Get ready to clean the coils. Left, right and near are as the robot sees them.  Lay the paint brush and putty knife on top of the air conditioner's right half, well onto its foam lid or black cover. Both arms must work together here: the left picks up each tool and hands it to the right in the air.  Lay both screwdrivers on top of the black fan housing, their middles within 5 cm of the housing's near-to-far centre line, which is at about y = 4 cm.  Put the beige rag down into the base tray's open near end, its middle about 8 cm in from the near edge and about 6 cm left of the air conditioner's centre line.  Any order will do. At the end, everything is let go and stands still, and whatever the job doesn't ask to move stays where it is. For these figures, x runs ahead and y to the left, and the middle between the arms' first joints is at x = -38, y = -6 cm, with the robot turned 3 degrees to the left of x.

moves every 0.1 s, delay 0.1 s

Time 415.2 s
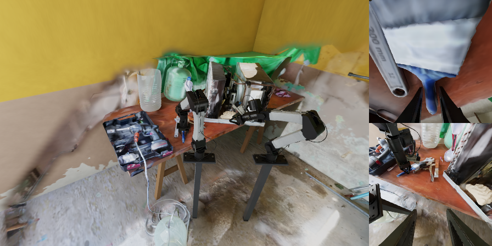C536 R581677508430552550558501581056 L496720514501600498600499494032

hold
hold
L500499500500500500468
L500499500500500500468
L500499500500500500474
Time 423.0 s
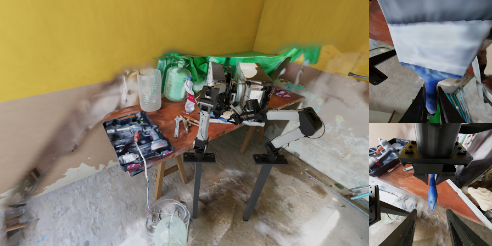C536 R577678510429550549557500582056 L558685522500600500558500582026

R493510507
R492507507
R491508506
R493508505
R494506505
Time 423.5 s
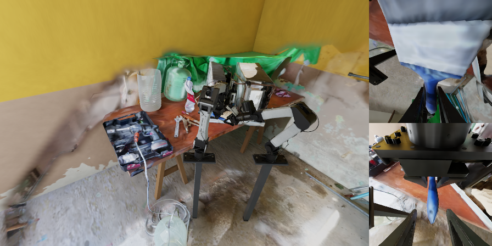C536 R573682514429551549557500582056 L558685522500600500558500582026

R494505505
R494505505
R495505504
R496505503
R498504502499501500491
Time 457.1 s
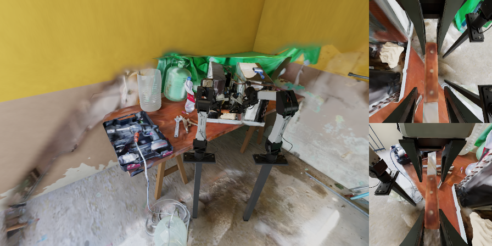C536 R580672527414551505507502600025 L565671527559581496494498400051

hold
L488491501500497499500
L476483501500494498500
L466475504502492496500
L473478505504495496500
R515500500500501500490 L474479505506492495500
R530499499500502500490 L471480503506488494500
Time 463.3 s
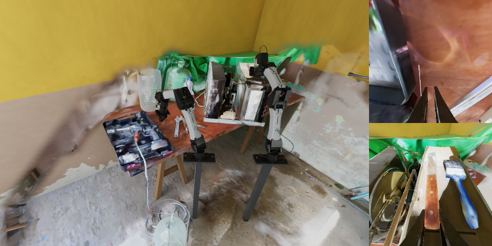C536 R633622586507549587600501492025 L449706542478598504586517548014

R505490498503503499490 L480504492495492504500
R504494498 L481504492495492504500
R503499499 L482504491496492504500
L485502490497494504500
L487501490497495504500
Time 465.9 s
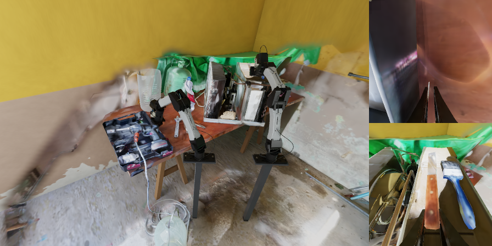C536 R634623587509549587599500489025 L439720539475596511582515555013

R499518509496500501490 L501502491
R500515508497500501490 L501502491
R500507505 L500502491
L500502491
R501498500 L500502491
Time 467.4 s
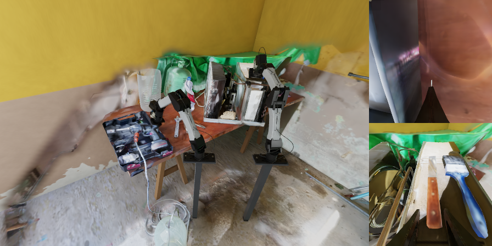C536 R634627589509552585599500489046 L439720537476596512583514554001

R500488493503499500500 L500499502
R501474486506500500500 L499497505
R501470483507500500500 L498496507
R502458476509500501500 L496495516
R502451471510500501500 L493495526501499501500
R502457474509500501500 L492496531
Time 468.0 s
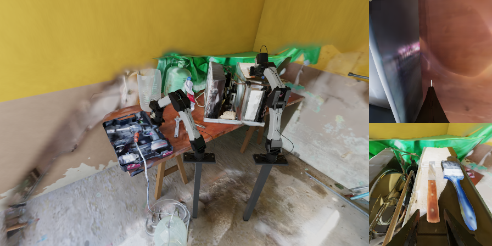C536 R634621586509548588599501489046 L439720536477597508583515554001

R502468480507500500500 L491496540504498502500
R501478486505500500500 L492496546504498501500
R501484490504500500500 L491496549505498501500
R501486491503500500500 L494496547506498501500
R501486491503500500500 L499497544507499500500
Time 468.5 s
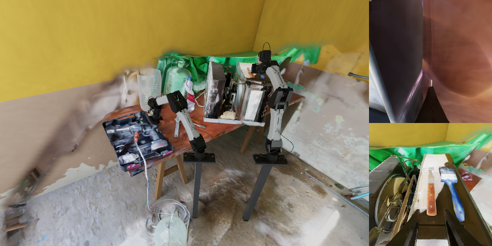C536 R634615583509544589599502489046 L433720544475597504580519557001

R501486491503500500500 L503496537507500499500
R501487491 L506496535507500499500
R501489493 L507496535507501498500
R500495496 L507496536507501499500
R500502501 L507496536507502499500
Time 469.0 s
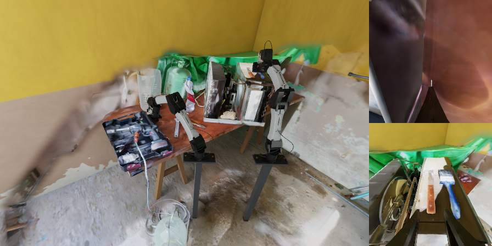C536 R634611580508541591599503490046 L431720549474596503578520560001

R500504502 L508496535507502498500
R500504502 L508496534506502498500
R500504502 L508497534507502498500
R500504502 L509497532507502499500
R500504502 L511497528507502499500
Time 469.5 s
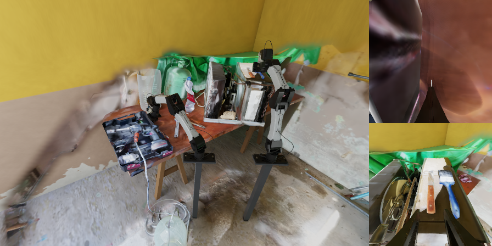C536 R634611580508541591599503490046 L429720553473596502577520560001

R500504502 L512497526506502498500
R500504502 L512497525506502498500
R500504502 L511497525507503498500
R500503502 L511497525507503498500
R500504502 L510497523506503498500
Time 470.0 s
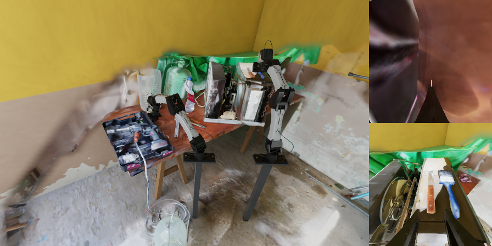C536 R634611580508541591599503490046 L430720554473596503577520560001

R500503502 L506497517505502498500
R500503502 L503499508503501499500
R500503502
R500503502
R500503502
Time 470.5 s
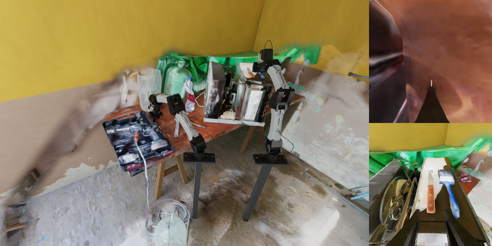C536 R634611580508541591599503490046 L432719560475596508579516560001

R500503502
R500502502
R499502501 L500500498
L500500498
L500500498
L500500498
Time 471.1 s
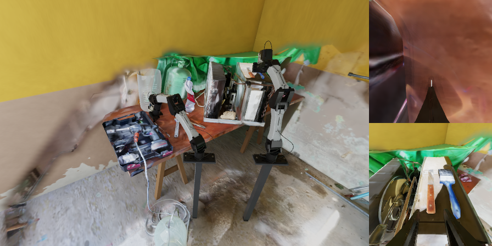C536 R634612581508542591599503489046 L432719560474596508579516560001

hold
L501502499
L501503499
L500502500500500500517
L500500500501500500517
L500500500501500499511
R500498499 L503501500
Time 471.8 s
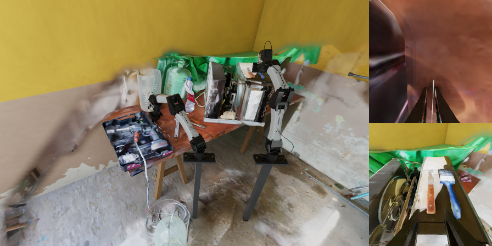C536 R634612581508542590599503489046 L431720559473596507578517560016

R500498499 L503501501
R500498499 L504501501
R500498499 L510487498
R500498499 L517473494
R500498499 L522464486503500500500
R500498499 L523454484507500505500
R500498499 L521453482513501509506
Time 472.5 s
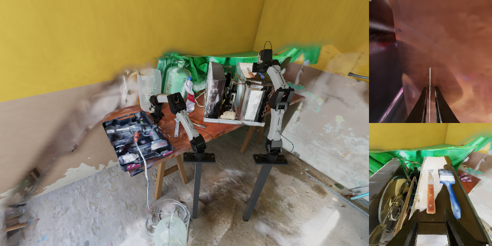C536 R634612581508542590599503489046 L437719554478597506579514559016

R500498499 L521459478517501511506
R500498499 L520471475515501510500
R500498499 L521480470513502508506
R500498499 L520484468514502509506
R500498499 L519483469514502509500
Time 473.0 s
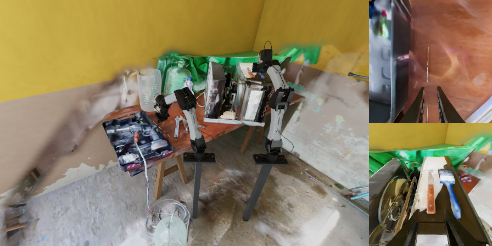C536 R634612581508542590599503489046 L448710544468591527579510561026

R500498499 L516481467514502509505
L515482466515502510505
R500498499 L515484467514502509500
R500498499 L516485467514502509505
L515486469514502510505
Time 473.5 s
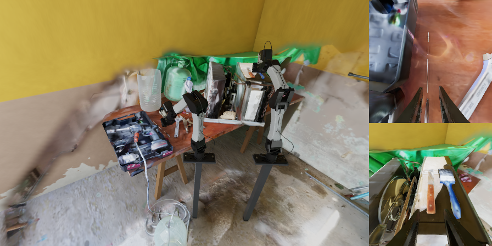C536 R634612581508542590599503489046 L457706530460579547579504561033

L515487470513502509500
L509489480509502507500
L506490485507502506506
L505489487507501506506
L505490486507501506500
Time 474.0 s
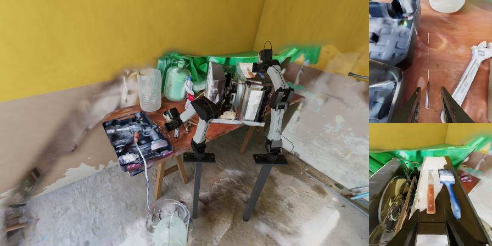C536 R634612581508542590599503489046 L464705520456568559580500560040

L503489488507500507500
L501490490505500506500
R500498499 L500491491504500505500
R500498499 L498491493504500505500
L499491493504500506500
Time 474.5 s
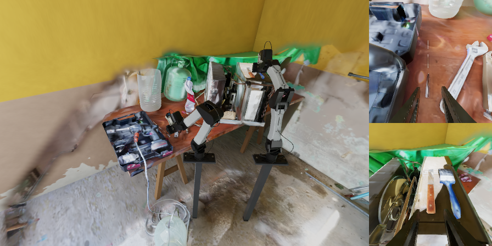C536 R634612581508542590599503489046 L468704515454562564581498559041

L499491493504500506500
L498491493503500505500
L496492496502500504500
L495492498501500504500
L495493499501500504500
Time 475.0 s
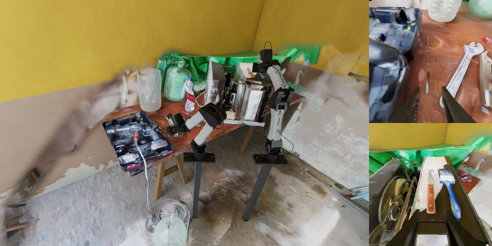C536 R634612581508542590599503489046 L469703513454558567581498558041

L495493499500499504500
L494493499500499504500
L494493499500499504500
L494494499500499504500
L495495499500498503500
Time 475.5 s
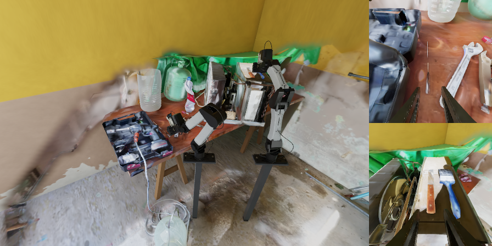C536 R634612581508542591599503489046 L469703513454557568582498558041

L496496499
L497497499
L498498500
hold
hold
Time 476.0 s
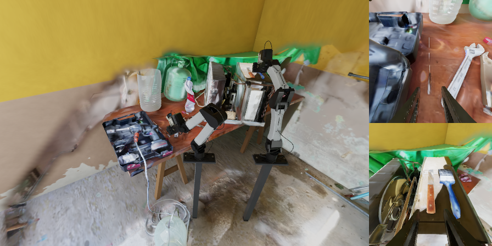C536 R634612581508542591599503489046 L468702513452556567581500559041

hold
L500499501
hold
L500499502
L500499502
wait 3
L491508509
L484518518
L487522514
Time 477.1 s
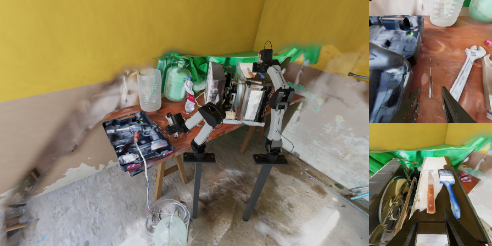C536 R634612581508542591599503489046 L466702515450554568581501559041

L495526507498499497500
L499524505
L502530502
L507536497497500496500
L510532494496501495500
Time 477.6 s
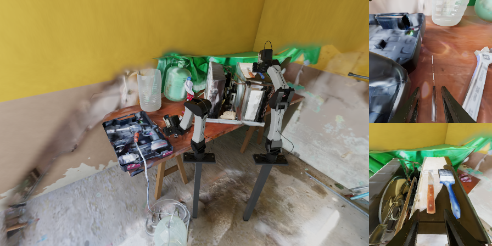C536 R634612581508542591599503489046 L460709519448552568580502560041

L512529493496501494500
L511519494497501496493
L511515494497501496493
L511513494497500496500
L510512495498501497500
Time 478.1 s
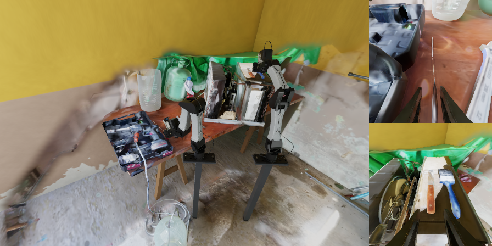C536 R634612581508542591599503489046 L460714519449553567580501560035

L510512495498501496500
L511513494497501496500
L509510496498501497492
L506507497498500498492
L503504499
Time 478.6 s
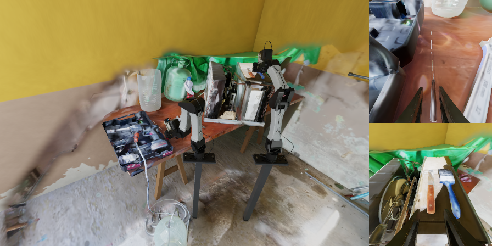C536 R634612581508542591599503489046 L462716518450555567580501560030

L501501500
hold
hold
L500500499500500500492
L500500499500500500492
hold
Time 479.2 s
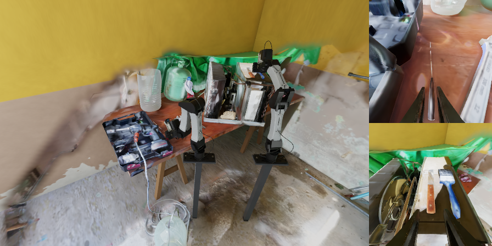C536 R634612581508542591599503489046 L463717518451556567580500560022

hold
hold
hold
L499500500500500500480
L499500500500500500480
L499500500500500500492
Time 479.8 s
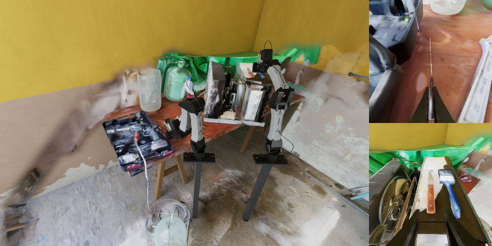C536 R634612581508542591599503489046 L463717518451556566580500560010

L499499500500500500492
L499499500500500500492
L499484500
L500469500
L497454503502500502492
L492445507504500505492
L488452511506500507492
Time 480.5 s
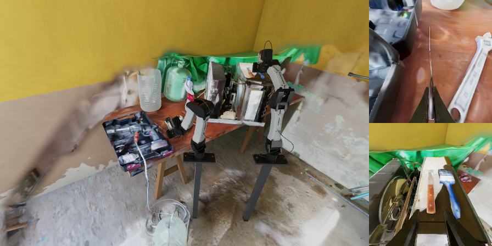C536 R634612581508542591599503489046 L466712515454563563580498559010

L488464511507500507492
L491481507504500504492
L494486505503500503492
L493485507503500504492
L493485507504500504492
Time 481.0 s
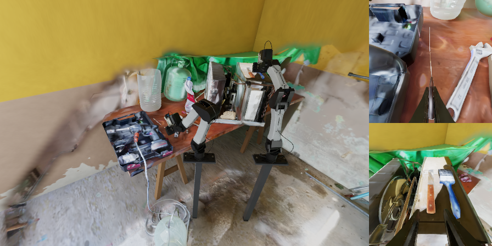C536 R634612581508542591599503489046 L465706516453560565580499559010

L493486506503500504492
L495489504503500503492
L497492503
L498496502
hold
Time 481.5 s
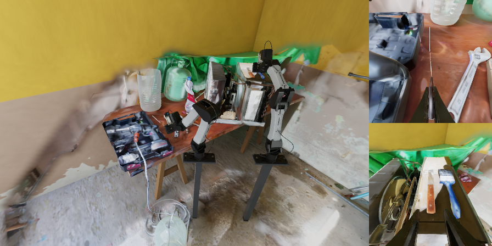C536 R634612581508542591599503489046 L463702518451557566580500559009

hold
hold
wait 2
R501499490500499500500 L506487501500502500492
R502498480499498500500 L511473503501505501492
R503498471498497500500 L513459505503507502492
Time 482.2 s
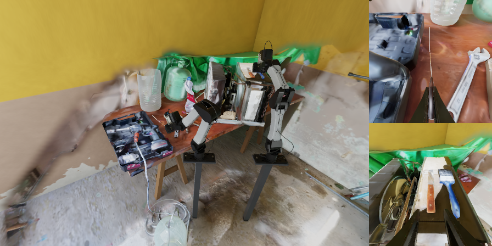C536 R634611579508541591599503490046 L464701517451557566580500559009

R503500477498497499500 L511465508503507503492
R504505478496496499500 L515468509502508502492
R503513478494496498500 L520471508501509500492
R504515475493495498500 L522463508502510501492
R503512481495496498500 L517468509503509502492
